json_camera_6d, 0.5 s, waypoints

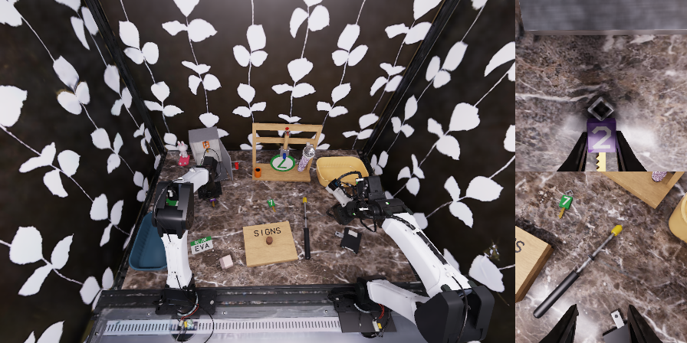R 286 145 800, -34 18 92, 81 -44 39, 47. L -216 123 1010, -6 49 87, 97 -18 16, 28. Camera 873, 1 -64 -77
{"right": {"position": [0.286, 0.145, 0.800], "rotation": [-0.474, -0.881, -0.009, 0.811, -0.440, 0.386], "gripper": 0.047}, "left": {"position": [-0.216, 0.123, 1.010], "rotation": [-0.236, -0.854, 0.464, 0.970, -0.179, 0.165], "gripper": 0.028}}

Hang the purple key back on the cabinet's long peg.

{"right": {"position": [0.286, 0.145, 0.800], "rotation": [-0.474, -0.881, -0.010, 0.811, -0.440, 0.386], "gripper": 0.048}, "left": {"position": [-0.214, 0.059, 0.931], "rotation": [-0.147, -0.987, 0.065, 0.983, -0.139, 0.118], "gripper": 0.016}}
